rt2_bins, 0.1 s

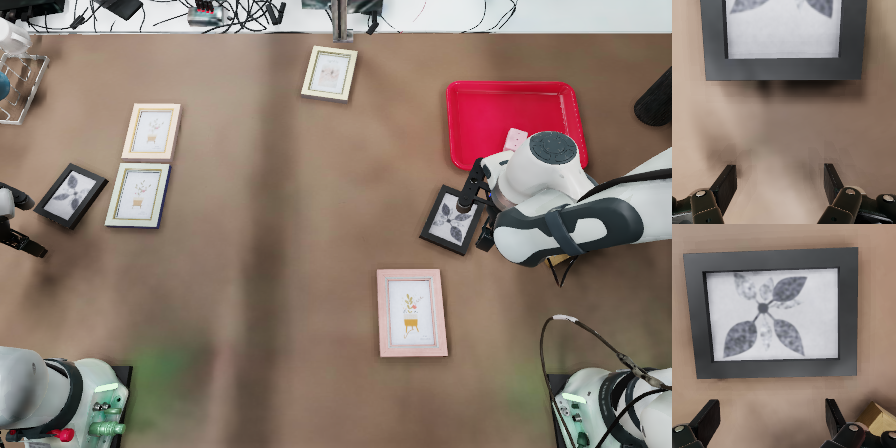R 369 -339 37, -1 0 -100, 91 -42 0, 89. L 319 744 15, -1 2 -100, -38 -93 -1, 75. Camera 10 -22 973, 36 3 -93, 2 -100 -3

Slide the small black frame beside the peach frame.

0 128 128 128 128 128 128 0 126 129 127 128 129 128 42
